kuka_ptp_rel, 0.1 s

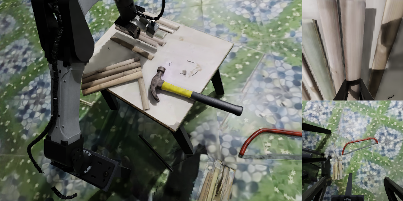R joints -13 78 98 -84 -6 -10, 278 -354 299, 46 0 -89, -1 -100 -1, 93. L joints 3 144 131 -75 0 107, 493 335 34, 4 1 -100, -97 24 -3, 20. Camera 56 0 547, 33 30 -89, 36 -91 -17

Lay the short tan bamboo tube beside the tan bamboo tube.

R: GRIP(93.2)
L: PTP_REL {A1 -0.05, A2 0.14, A3 -0.43, A4 0.35, A5 -0.14, A6 -0.07}
L: GRIP(0.0)
